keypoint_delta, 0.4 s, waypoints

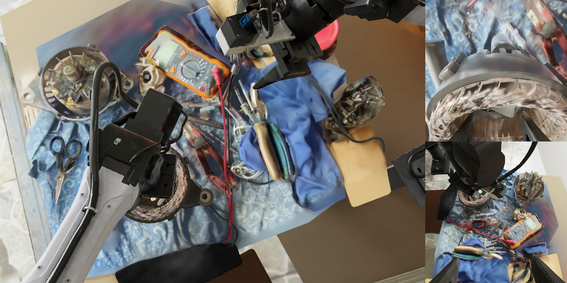R 49 759 245, -63 73 -29, -41 1 91, 76. L -108 935 93, 0 100 -2, 100 0 -9, 49. Camera 1036, 0 99 17, 100 0 0

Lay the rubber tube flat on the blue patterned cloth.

R500500500500500500500500500 L450433499519494509529506508
